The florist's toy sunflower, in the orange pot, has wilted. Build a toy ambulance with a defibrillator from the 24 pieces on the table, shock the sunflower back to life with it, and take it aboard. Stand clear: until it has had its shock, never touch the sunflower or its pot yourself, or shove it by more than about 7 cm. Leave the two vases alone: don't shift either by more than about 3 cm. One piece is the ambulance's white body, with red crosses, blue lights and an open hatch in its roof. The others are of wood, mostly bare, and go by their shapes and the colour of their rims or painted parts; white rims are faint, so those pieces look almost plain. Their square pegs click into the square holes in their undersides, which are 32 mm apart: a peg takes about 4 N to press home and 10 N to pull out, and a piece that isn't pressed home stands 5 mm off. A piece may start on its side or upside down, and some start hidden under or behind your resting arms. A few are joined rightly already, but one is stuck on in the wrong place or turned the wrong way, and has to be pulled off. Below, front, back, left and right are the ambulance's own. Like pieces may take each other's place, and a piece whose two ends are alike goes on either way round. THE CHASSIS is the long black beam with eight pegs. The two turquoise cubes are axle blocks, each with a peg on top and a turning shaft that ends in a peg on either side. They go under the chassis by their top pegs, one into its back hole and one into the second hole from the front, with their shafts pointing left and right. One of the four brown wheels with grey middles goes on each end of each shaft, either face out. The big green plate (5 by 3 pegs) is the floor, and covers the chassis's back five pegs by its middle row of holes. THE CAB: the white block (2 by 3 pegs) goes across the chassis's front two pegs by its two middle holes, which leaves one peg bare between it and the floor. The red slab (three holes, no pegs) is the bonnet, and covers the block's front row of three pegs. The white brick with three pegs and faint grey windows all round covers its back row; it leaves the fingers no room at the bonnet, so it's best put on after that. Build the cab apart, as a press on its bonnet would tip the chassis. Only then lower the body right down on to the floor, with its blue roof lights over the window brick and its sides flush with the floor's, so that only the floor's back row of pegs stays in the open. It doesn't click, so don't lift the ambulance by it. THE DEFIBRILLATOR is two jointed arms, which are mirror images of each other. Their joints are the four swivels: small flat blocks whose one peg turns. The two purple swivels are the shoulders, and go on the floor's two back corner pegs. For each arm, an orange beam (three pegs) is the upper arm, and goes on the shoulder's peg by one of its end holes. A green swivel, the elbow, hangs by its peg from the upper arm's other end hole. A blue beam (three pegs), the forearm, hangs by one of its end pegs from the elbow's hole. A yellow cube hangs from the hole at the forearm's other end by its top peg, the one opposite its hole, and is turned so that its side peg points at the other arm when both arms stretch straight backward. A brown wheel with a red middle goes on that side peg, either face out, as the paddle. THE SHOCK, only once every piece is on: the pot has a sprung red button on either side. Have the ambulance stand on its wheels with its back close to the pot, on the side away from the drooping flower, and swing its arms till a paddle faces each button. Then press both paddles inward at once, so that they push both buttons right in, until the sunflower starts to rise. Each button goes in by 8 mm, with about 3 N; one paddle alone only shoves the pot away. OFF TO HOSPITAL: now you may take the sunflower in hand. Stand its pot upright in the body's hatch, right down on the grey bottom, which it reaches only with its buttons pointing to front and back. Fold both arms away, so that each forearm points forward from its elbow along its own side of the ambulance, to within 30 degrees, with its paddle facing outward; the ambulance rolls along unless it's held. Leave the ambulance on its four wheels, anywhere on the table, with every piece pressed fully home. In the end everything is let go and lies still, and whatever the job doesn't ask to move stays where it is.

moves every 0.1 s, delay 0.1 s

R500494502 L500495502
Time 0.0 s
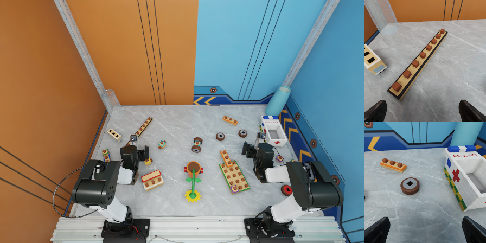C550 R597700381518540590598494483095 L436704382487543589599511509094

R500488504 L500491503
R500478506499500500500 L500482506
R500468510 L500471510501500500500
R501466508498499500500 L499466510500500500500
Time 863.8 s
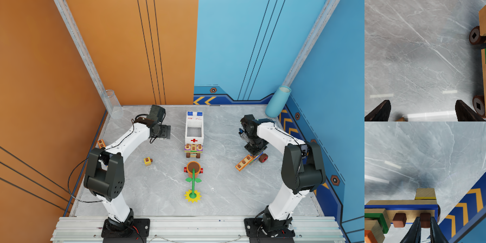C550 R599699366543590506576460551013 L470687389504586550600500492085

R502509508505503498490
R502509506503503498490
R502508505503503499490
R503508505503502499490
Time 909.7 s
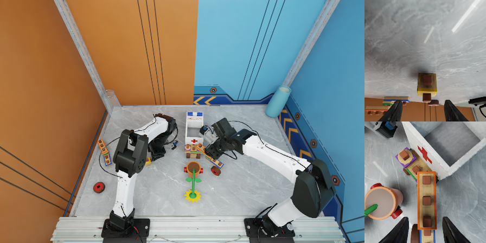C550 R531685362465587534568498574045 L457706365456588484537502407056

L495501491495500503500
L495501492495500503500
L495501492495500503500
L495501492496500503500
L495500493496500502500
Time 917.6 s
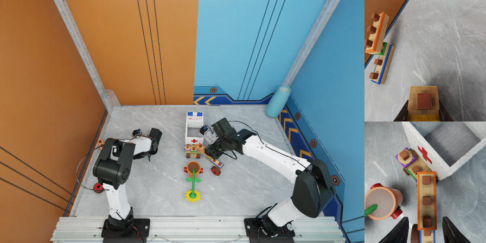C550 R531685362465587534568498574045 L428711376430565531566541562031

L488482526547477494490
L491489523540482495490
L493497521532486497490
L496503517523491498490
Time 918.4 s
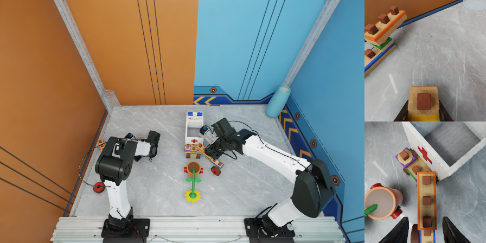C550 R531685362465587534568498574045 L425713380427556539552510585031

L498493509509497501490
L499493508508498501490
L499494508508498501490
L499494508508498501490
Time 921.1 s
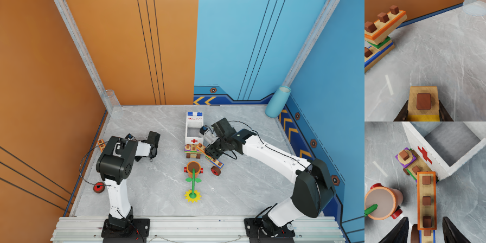C550 R531685362465587534568498574045 L425715381426554540551506586031

L500504507505499500490
L500504506504499500490
L501504504503500499490
L501503504503500499518
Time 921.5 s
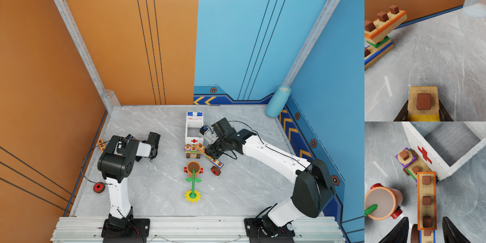C550 R531685362465587534568498574045 L424715382425552541550505586031

L501503503502500498518
L501503503502500498516
L502502504
L502502504503500498500
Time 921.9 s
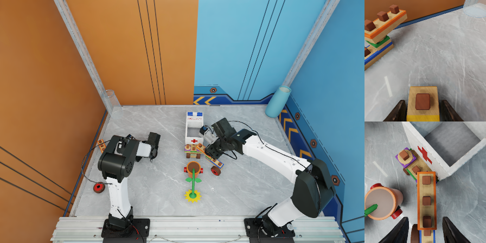C550 R531685362465587534568498574045 L424716382425552541550505586047

L502502504503500498500
L505499502503500498500
L509496500503500498500
L515492496
L519487494
L523481494503501499500
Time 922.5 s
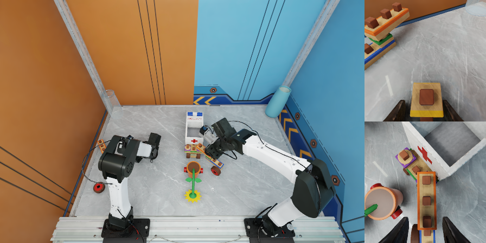C550 R531685362465587534568498574045 L426716380424552540550506587047

L523477494504500498500
L521471497505499498500
L519467499506499499500
L512462500505499499528
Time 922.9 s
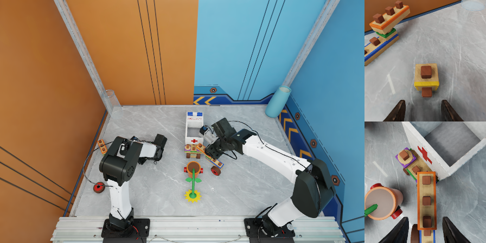C550 R531685362465587534568498574045 L433712376425554540551507586047

L506458499503499500528
L497463494493501502515
L492470489484504503500
L486481482472508503500
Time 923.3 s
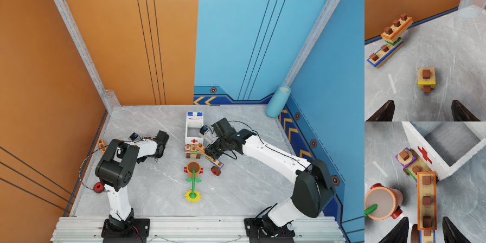C550 R531685362465587534568498574045 L433704375425554538551510585075

L480489476464510501500
L479493473459513498500
L481493472457516495500
L483494472457519492500
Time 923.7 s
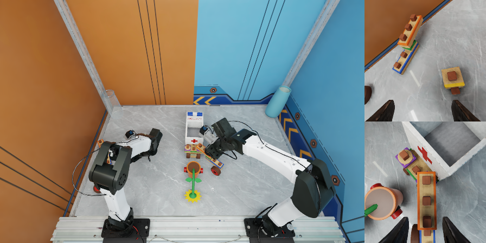C550 R531685362465587534568498574045 L424702366425563520556545570075

L484494473458520489500
L484495472459522486500
L484495473460524483500
L485495472463526480500
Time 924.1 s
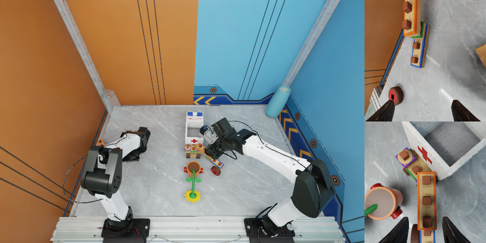C550 R531685362465587534568498574045 L416702355433574501570562536075

L485495473465527477500
L485495473469529474500
L485496474471531471500
L485495474475533469500
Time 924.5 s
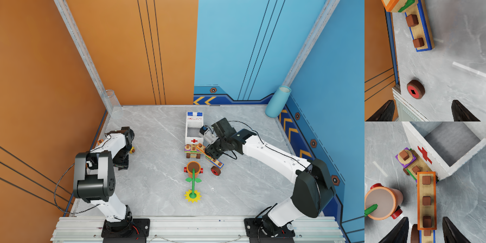C550 R531685362465587534568498574045 L407702344449584483586551499075

L485495475478535467500
L485495476484537465500
L484494478488538464500
L488503484495533470500
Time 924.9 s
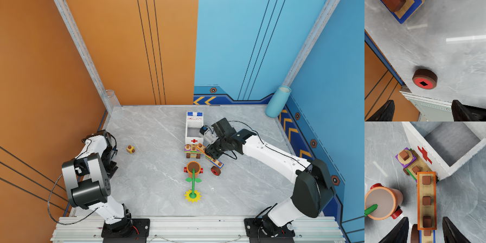C550 R531685362465587534568498574045 L399703332472592472593518467075

L492511490499528476500
L499515498502521484500
L503517503504514490500
L504512507505508494500
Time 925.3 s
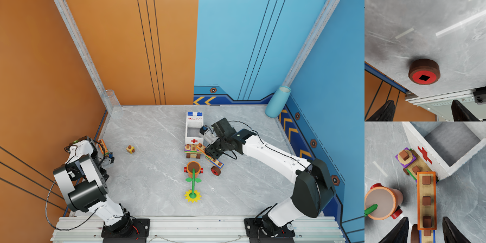C550 R531685362465587534568498574045 L396706326483594472586500448075

L502507509505505496500
L501503510505502497500
L502502509504501497500
L503502508504501497500
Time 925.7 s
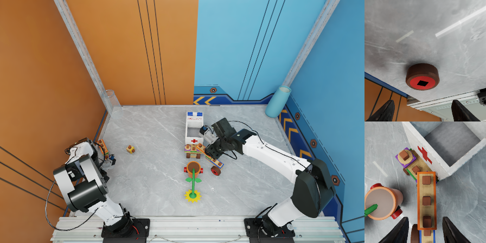C550 R531685362465587534568498574045 L396707327484595473584499445075

L502502508504500498500
L502502508504500498500
L502502508504500498500
L503502508504500498500
L503502507504500498500
L503501508504500498500
L503502507504500498500
L503502507504500498500
L503502507504500498500
L503501507504500498500
L503501507504500498500
L503501506503500498500
L502501506503500498500
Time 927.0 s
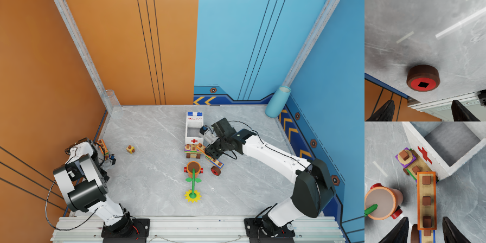C550 R531685362465587534568498574045 L396707327484595474584499445075

L502501506503500498500
L502501505503500498500
L502501505503500498500
L502501505503500498500
L502501505503500498500
L502501505503500499500
L501501505
L501507504
L501513502503501499500
L501512502
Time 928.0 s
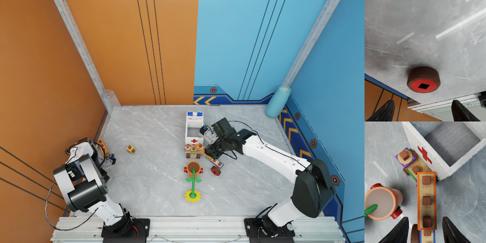C550 R531685362465587534568498574045 L396708327484595475584499445075

L499513502
L498512505503501499500
L498513503
L499512503
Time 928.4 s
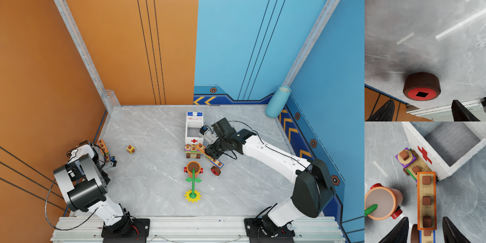C550 R531685362465587534568498574045 L396711327484596475583499445075

L499509504
L499509504
L499510503
L499511502
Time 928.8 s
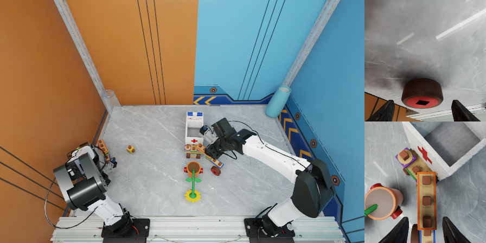C550 R531685362465587534568498574045 L396714326484596475583499445075

L500508503
L500505504
L500503504
L500502504
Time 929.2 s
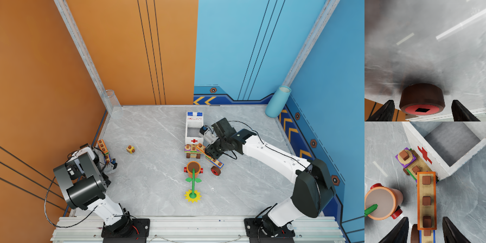C550 R531685362465587534568498574045 L396716326484596475583499445075

L501502503
L501502503
L501502503
L501502503
L501502503502500499460
L501502503502500499460
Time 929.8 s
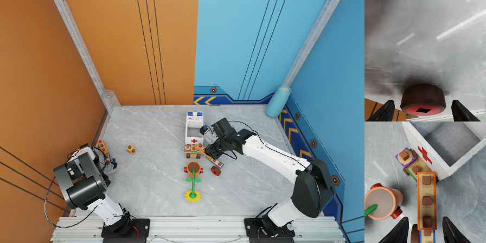C550 R531685362465587534568498574045 L395716326484596476583500444066

L501502502501500499460
L501501502501500499460
L501501502501500499460
L501501502501500499460
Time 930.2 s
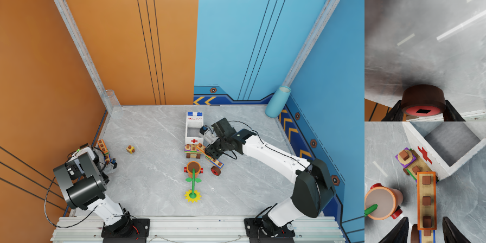C550 R531685362465587534568498574045 L395716327484596476583500444051

L501501502
L501501502
L501501502
L501501502
L501501502
L501501502
L501501501
L501501501
L501495502
L501489502
L506478510501505499490
L510468519501510499490
L516465535501520501490
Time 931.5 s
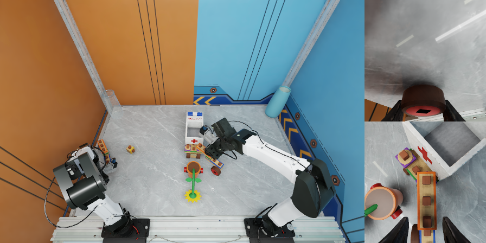C550 R531685362465587534568498574045 L397713329486596477582498442051

L524466547501528501490
L529470552499533501490
L530474552498534501490
L529477551497534501490
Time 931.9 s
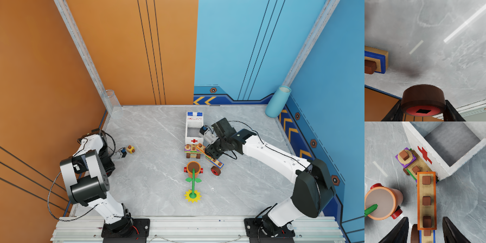C550 R531685362465587534568498574045 L404706345481597485562501422051

L528476550497535502490
L527475551498535503490
L527475552498536503490
L526475551498536504490
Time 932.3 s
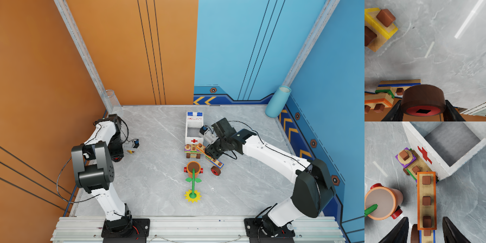C550 R531685362465587534568498574045 L416700366477597494526501403051

L525475550497536504490
L520488539497530504490
L515500529497524504490
L506509512497515504490
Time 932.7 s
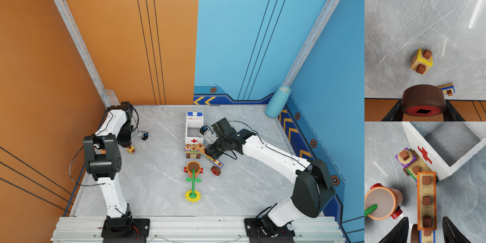C550 R531685362465587534568498574045 L424697380477597501497501400051

L501510507499509504490
L498502506502505504490
L498499503502503504490
L498497501501502504490
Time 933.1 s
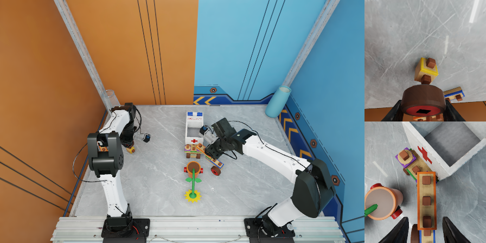C550 R531685362465587534568498574045 L425701382477597501488498401051

L498496501501501504490
L498496500500501504490
L498496500500501504490
L498496499500501504490
L499496500500501504490
L499496500500501504490
L499496500500501504490
L499496500500501504490
L498496499500501504490
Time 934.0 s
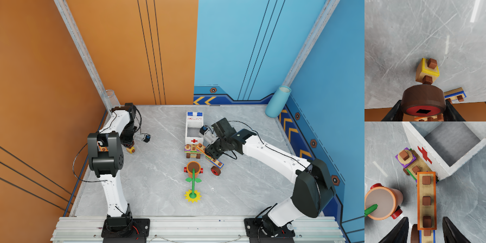C550 R531685362465587534568498574045 L425701383476597502487499401051

L498496499500501503490
L498496499
L498496499
L498496499
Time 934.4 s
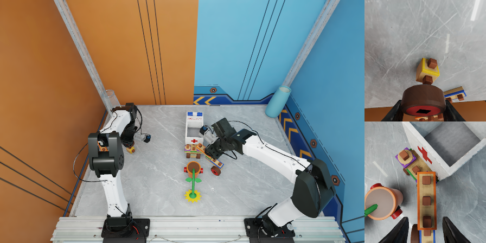C550 R531685362465587534568498574045 L425701383475597502487498401051

L498496499
L498496499
L498497499
L499497500
L499497500
L500497500
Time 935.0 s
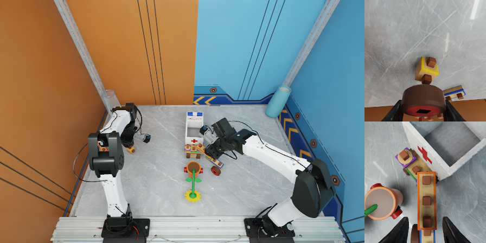C550 R531685362465587534568498574045 L425701383474597501487498401051

L500497501
L500497500
L500497501
L499500500502500501490
L499503499
L499503499
L498503500503500500490
L498502502505500500490
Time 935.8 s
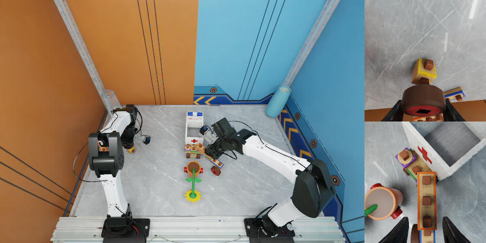C550 R531685362465587534568498574045 L424703382473596500487497401051

L498500501504500500490
L498498502505500500490
L498495504506500501490
L498495503505500500490
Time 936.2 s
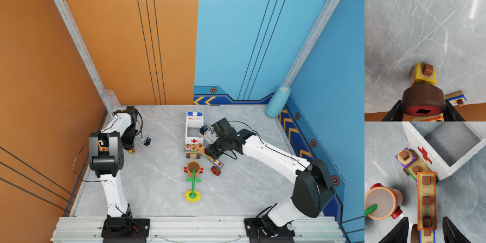C550 R531685362465587534568498574045 L424705381473596501486497401051

L499494502504500500490
L499494502504500500490
L499494501503500500490
L499494501503499500490
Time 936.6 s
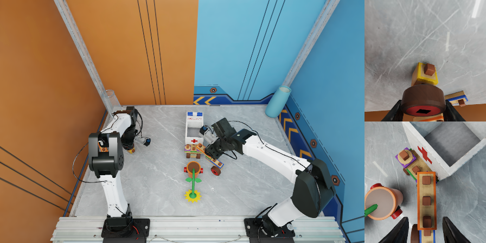C550 R531685362465587534568498574045 L424705382473596502486498401051

L499494501503499500490
L499494501503499500490
L499494501503499500490
L499494501503499500490
L499494501503499500490
L499494501503499500490
L500494501
L500496501
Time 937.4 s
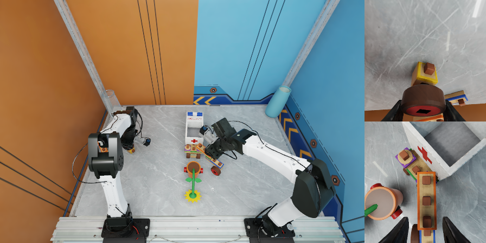C550 R531685362465587534568498574045 L424705382472596503486499401051

L500498501
hold
hold
L499500500
L499501500
L499501500
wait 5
L498500499
L497500499
L497500499
L498500500
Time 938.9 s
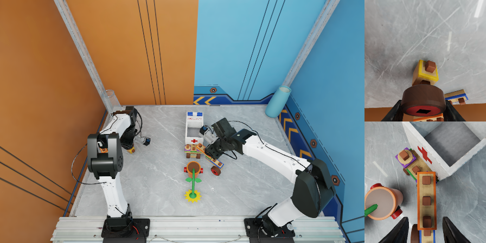C550 R531685362465587534568498574045 L424704382472596504486500401051

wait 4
L499502499
L499505499499500499490
L500507499498500499490
L500507500
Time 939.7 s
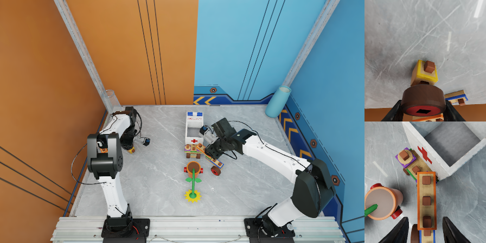C550 R531685362465587534568498574045 L423705381472596504487500401051

L501509499497501499490
L502511499497501499490
L502513498496501499490
L502514497496501498490
L503513497496501498490
L502513498496501499490
L503517497495500498490
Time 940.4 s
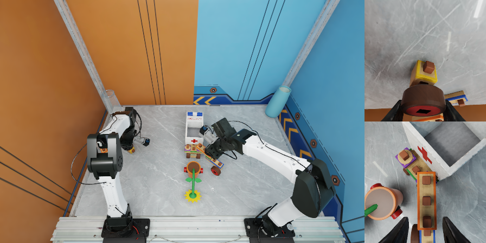C550 R531685362465587534568498574045 L423705381472596504487500401051

L504521495494501498490
L505527492492501497490
L507532488489501495490
L507532487489500495490
L507532487489501495490
L507532488490501495490
L505526492492501497490
L503520495494501498490
L502515498496500499490
L501510500497501500490
L501510500497501500490
L501511500497501499490
L501511500497501499490
L502511500497501499490
L501511500497501499490
L501511500497500499490
L501511500497501499490
L501511500497501499490
L502507500497501499490
L503503500497500499490
L504503501497500499490
L504503503
L505503503
L506504504
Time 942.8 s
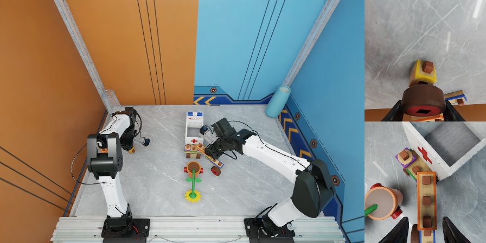C550 R531685362465587534568498574045 L423705381472596503487500401051

L506505503
L505505504
L505506504
L506507504
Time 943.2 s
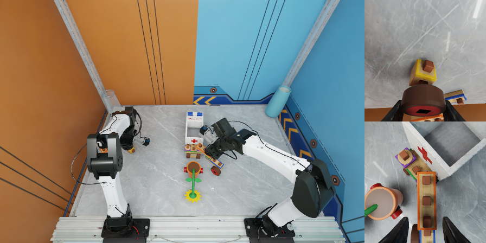C550 R531685362465587534568498574045 L423705381472596503488500401051

L506507504
L506508504
L505507504
L505507504
L505507504
L505507504
L505506504
L505507504
L505507504
L505507504
L505507504
L505507504
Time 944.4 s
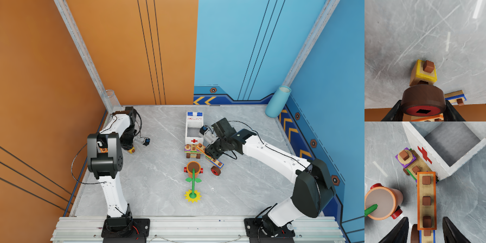C550 R531685362465587534568498574045 L423705381472596503488499401051

L505506503
L503504501
L503504500
L502504500
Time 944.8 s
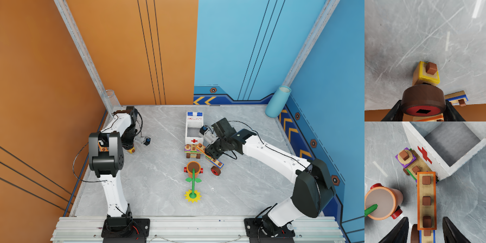C550 R531685362465587534568498574045 L424705382472596502488499401051

L502504499
L503504499
L503504499
L503504499
L502504499
L502504500
L502504500
L502504500
L502500500500501499490
L501496501501500500490
L500493501502500500490
L500491501503500500490
L500493500503501500490
L500495498503501501490
L500495498503501501490
L500495497
L500495497
L500495497
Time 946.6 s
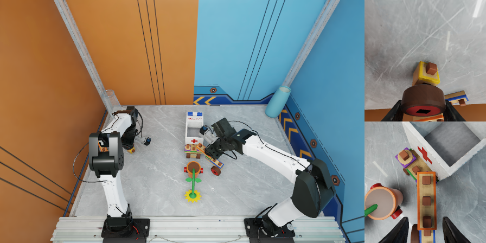C550 R531685362465587534568498574045 L424705382471596503487499401051

L500495498
L500495499
L499495499
L499495499
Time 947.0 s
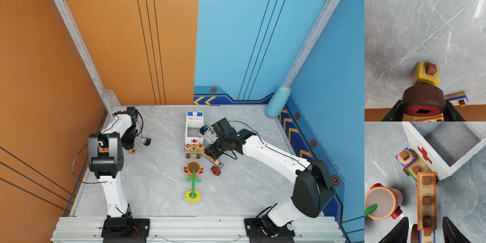C550 R531685362465587534568498574045 L424705382471596504487500401051

L499495499
L499495499
L499495499
L499495499
L499495500
L499496500
L499497500
L499498500
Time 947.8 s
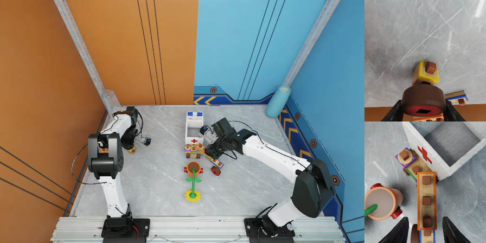C550 R531685362465587534568498574045 L424705382471596505487501401051

L499498500
L499498500
L499498500
L499498500
L499498500
hold
L499498501
L499498501
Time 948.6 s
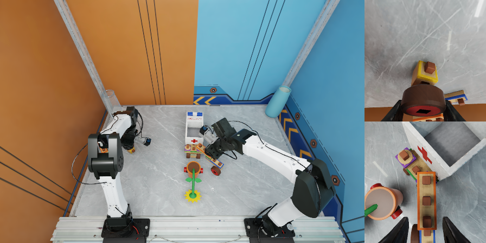C550 R531685362465587534568498574045 L424704381471596504487501401051

L499499501
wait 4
L499500502
L499500503500500499490
L499500503
L499500503
L499500502
L499500502
L499501502
